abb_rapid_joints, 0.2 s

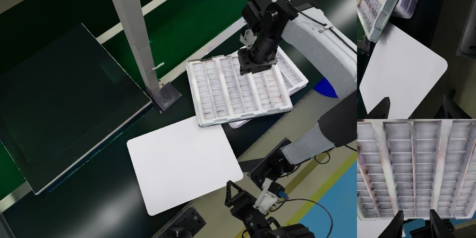R joints -17 101 90 -80 0 13, 316 -272 157, -1 0 -100, -38 -92 1, 38. L joints -121 86 47 -55 -45 -42, 25 -30 93, 67 -23 -71, -73 -38 -57, 71. Camera 169 97 733, 22 -14 -96, -54 -84 0
T_ROB_R: MoveAbsJ [-17.5,101.0,90.0,-79.5,0.3,12.7], vmax, fine, tool0;
T_ROB_R: g_MoveTo 37.5;
T_ROB_L: MoveAbsJ [-120.8,85.8,47.2,-55.1,-44.9,-41.8], vmax, fine, tool0;
T_ROB_L: g_MoveTo 71.4;

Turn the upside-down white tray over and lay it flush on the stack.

T_ROB_R: MoveAbsJ [-17.3,101.8,90.8,-80.2,0.1,12.9], vmax, fine, tool0;
T_ROB_R: g_MoveTo 37.9;
T_ROB_L: MoveAbsJ [-128.1,91.1,43.7,-55.7,-49.4,-42.6], vmax, fine, tool0;
T_ROB_L: g_MoveTo 71.6;
